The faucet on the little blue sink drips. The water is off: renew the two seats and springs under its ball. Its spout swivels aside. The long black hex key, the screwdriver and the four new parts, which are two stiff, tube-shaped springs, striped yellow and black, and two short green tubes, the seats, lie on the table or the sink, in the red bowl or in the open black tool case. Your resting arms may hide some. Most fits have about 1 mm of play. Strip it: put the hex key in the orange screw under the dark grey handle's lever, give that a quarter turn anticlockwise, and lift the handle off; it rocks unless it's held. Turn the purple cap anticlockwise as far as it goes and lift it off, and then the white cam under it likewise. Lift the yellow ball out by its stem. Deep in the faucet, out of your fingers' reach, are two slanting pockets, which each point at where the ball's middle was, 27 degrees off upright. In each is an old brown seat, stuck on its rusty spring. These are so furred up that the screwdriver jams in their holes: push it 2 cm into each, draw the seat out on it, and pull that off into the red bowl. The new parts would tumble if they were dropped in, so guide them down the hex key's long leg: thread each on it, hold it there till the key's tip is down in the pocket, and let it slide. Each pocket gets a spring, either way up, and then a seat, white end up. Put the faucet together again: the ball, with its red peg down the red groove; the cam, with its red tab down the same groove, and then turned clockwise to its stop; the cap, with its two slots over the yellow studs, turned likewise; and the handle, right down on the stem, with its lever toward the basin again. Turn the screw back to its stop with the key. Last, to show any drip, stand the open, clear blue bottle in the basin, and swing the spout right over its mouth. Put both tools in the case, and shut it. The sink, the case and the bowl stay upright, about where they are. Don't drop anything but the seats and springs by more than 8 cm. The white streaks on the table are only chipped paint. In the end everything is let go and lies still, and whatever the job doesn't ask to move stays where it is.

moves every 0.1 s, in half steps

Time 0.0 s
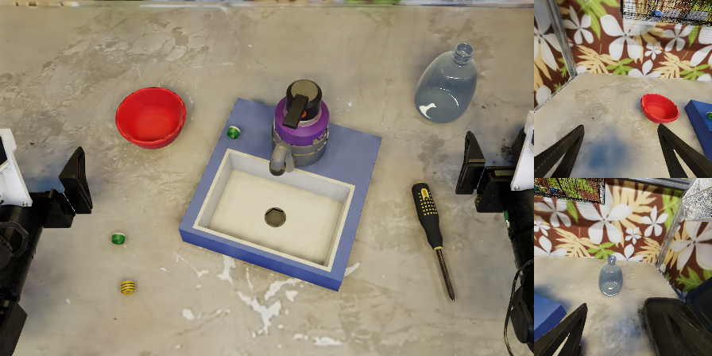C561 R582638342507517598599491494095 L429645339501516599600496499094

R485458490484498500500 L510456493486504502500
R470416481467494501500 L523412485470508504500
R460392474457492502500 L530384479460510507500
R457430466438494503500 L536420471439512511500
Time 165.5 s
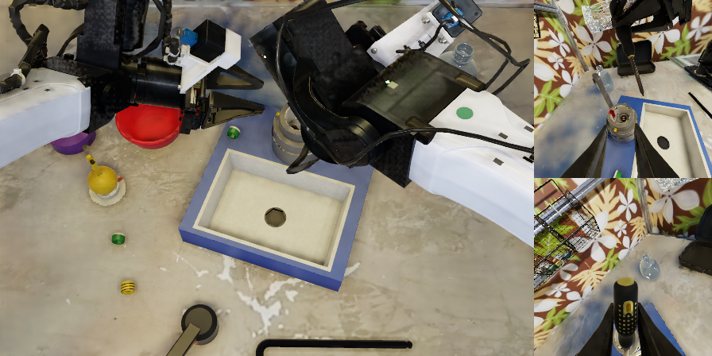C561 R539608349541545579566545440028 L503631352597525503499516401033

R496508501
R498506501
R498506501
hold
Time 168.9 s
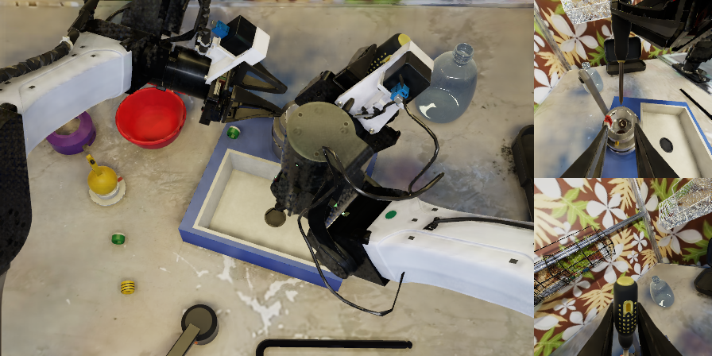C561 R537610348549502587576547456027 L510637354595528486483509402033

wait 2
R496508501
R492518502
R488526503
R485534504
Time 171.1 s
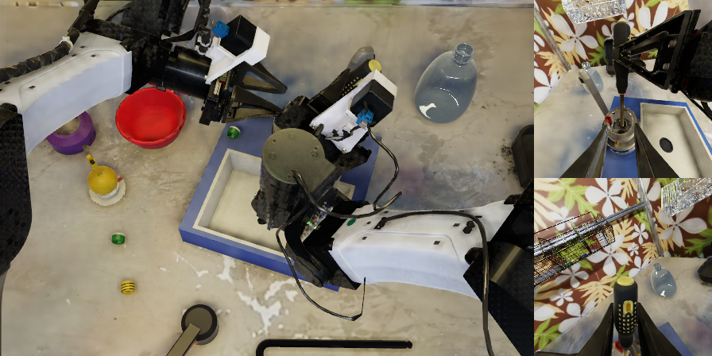C561 R531622350549502587577546456027 L510637354595528486483509402033

R493506504
R493508504
R491508505
R491508505
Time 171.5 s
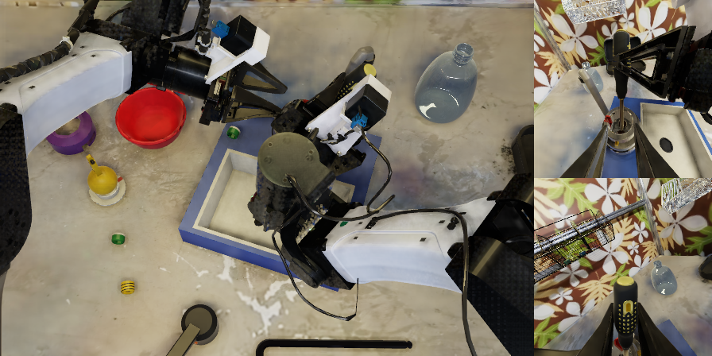C561 R530624350549502587577546456027 L510637354595528486483509402033

R491508505
R491508505
R493506504
R492508502
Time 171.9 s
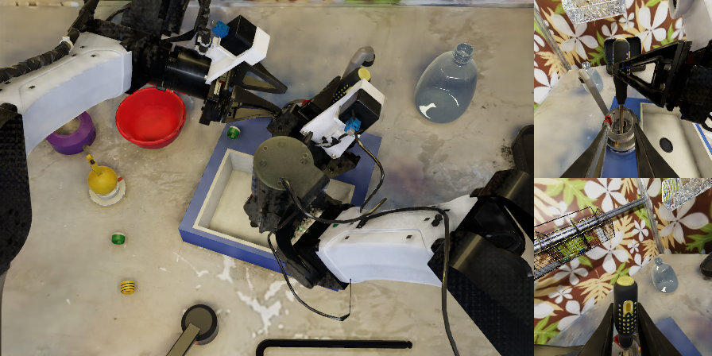C561 R529626351549502587577546456027 L510637354595528486483509402033

R490510503
R491510505
R491512505
R491512505
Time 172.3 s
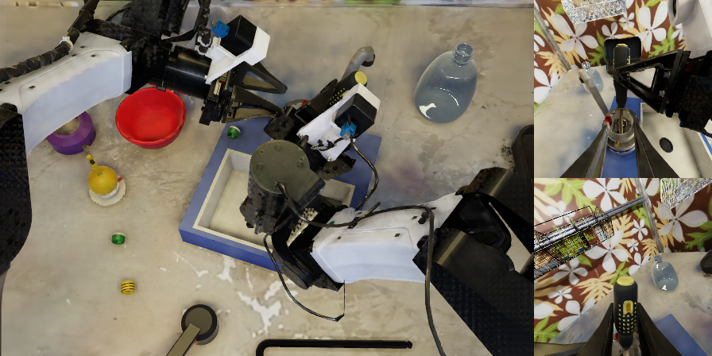C561 R528628351550502587576548456027 L510637354595528486483509402033

R491514505
R493510504
R495504504
R497502503
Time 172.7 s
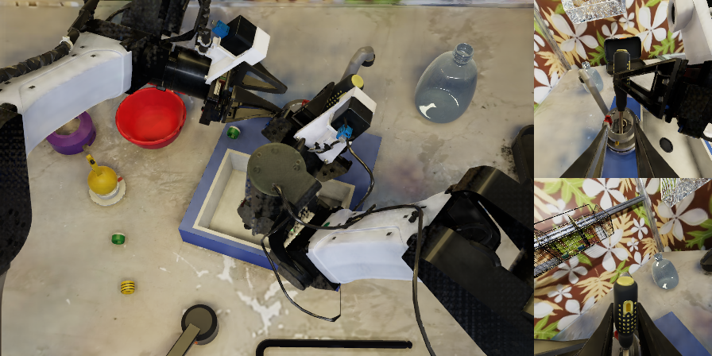C561 R528629351550502587576548456027 L510637354595528486483509402033

R497502503
R497502503
hold
R511492501498498499490
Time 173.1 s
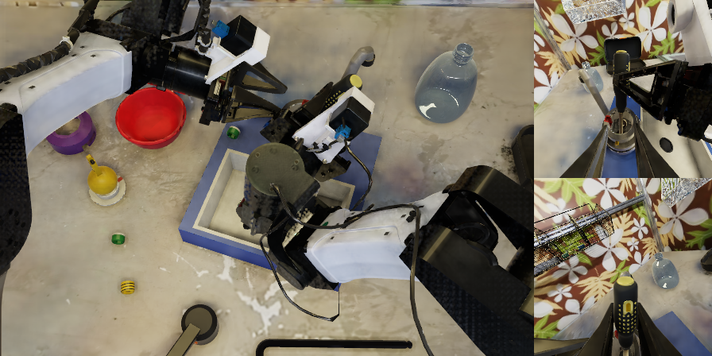C561 R527630351550502587576547456027 L510637354595528486483509402033

R525484501
R529474500
R532462495
R537452492
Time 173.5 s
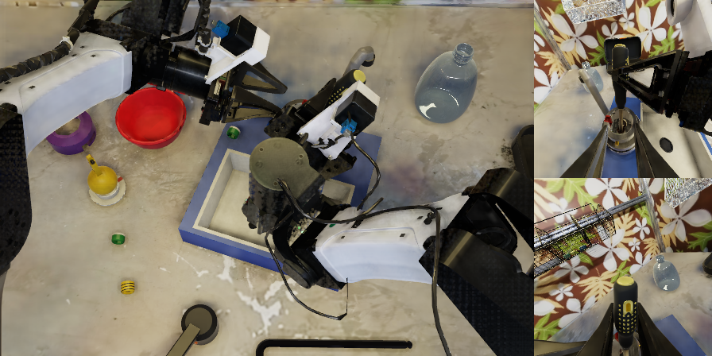C561 R528627351548502588577546457027 L510637354595528486483509402033

R540446489
R544434488
R544426486
R541420484
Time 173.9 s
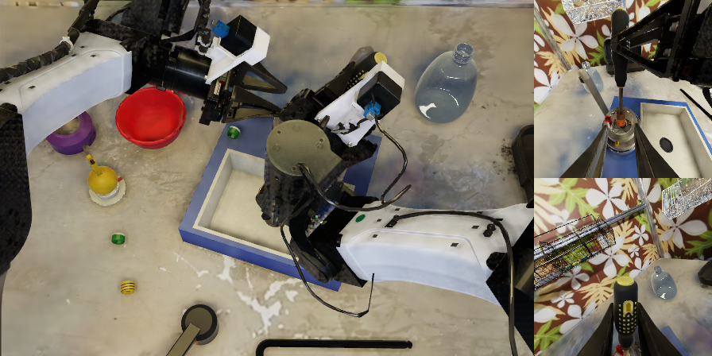C561 R533617350548502587577547456028 L510637354595528486483509402033

R541420484500502500490
R532448489
R523472494
R514490498
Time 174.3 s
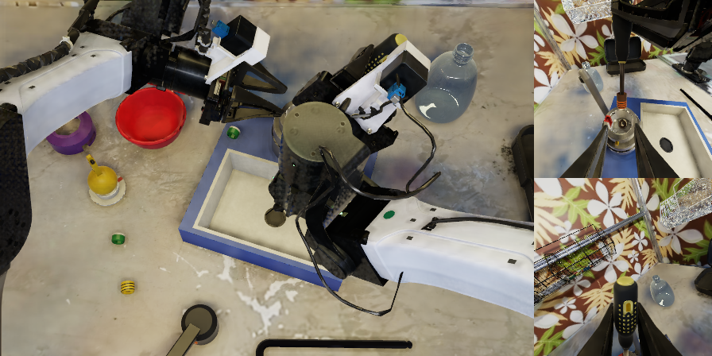C561 R536610348549502587577546456027 L510637354595528486483509402033

R512492499
R512488499
R512488499
R512488499
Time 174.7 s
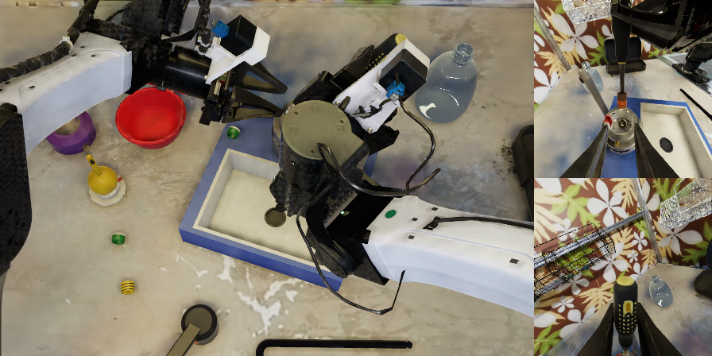C561 R537610349549503587577545455027 L510637354595528486483509402033

R510488497
R505494496
hold
R500506500
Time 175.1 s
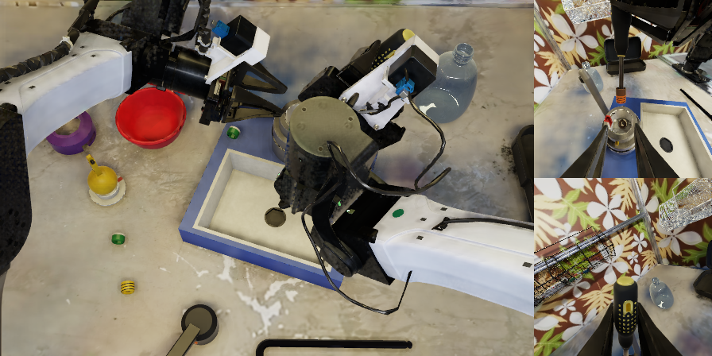C561 R538608348549502587576547455027 L510637354595528486483509402033

R500506500
hold
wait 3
L524496496
L542494493
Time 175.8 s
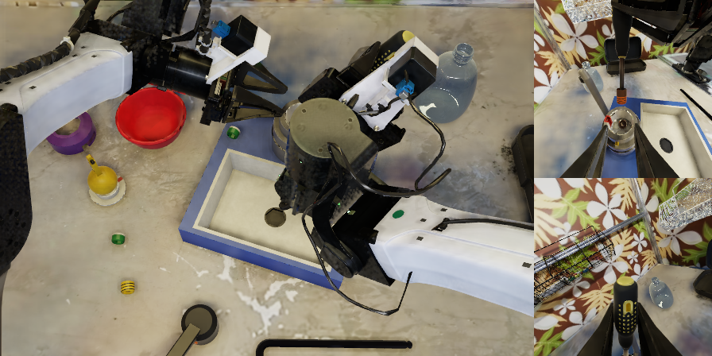C561 R538609348549502587577546456027 L511637354595528486483508402033

L547492491
L548490493
L539492499
L532492504
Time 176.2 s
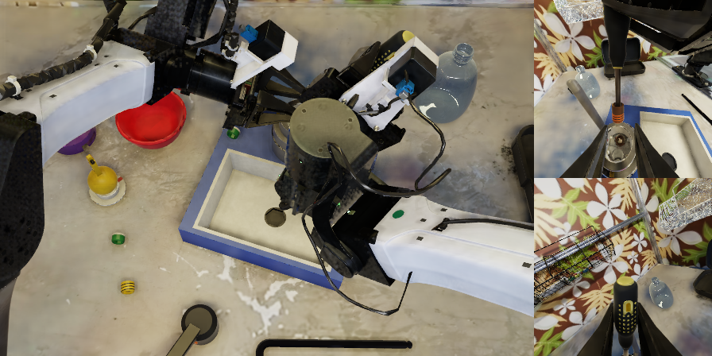C561 R538609348549502587577546456027 L519636352595528485482508402033

L528494503
L519498503
L518500503
L518504503
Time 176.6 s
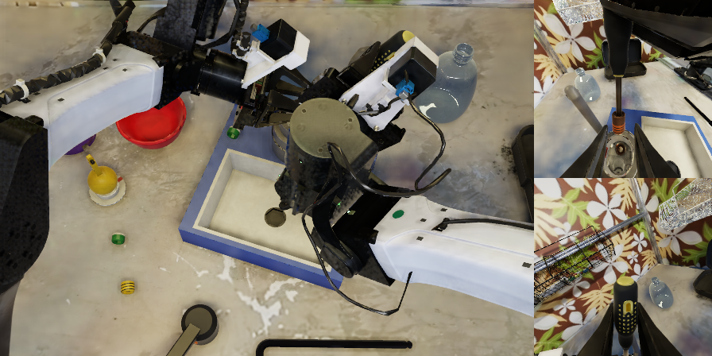C561 R538609348549502587577546456027 L522636352595528486483508402033

L519506503
L523508502
L521510500
L516512504
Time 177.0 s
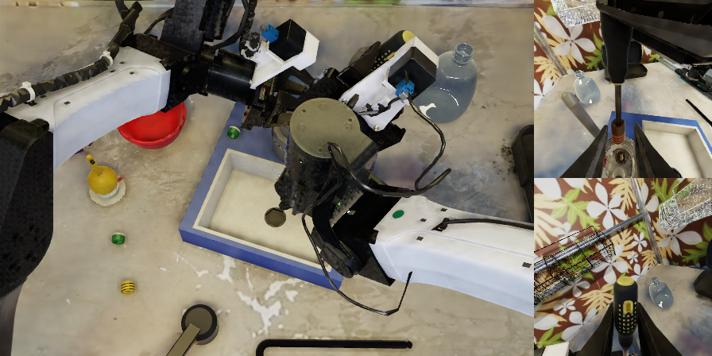C561 R538609348549502587577546456027 L524635351595528486483509402033

L510512506
L506514507
L504514505
L504514505
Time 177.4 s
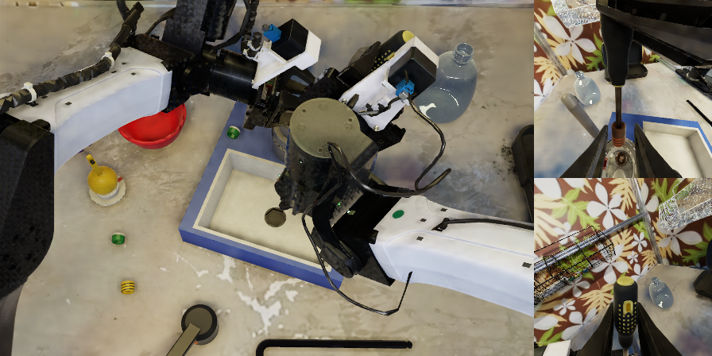C561 R538609348549502587577546456027 L525635351595528486483509402033

L504514505
L503514503
L503514503
L502506501
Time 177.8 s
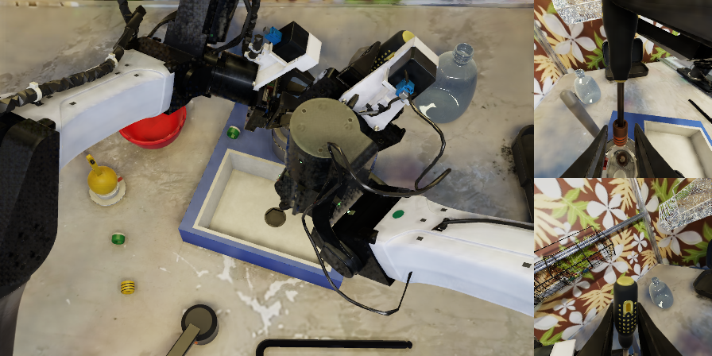C561 R538609348549502587577546456027 L525637352595528486483509402033

hold
hold
L500498500502502499466
L500498500502500499466
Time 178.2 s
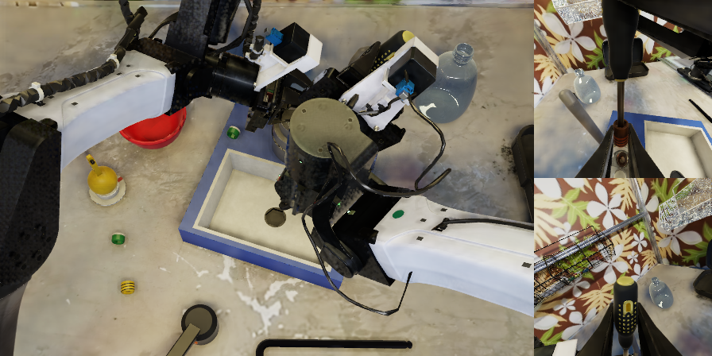C561 R538609348549502587577546456027 L525637352595528486483509402017

L500498500502500499484
L499498498500502500484
L499498498500502500484
hold
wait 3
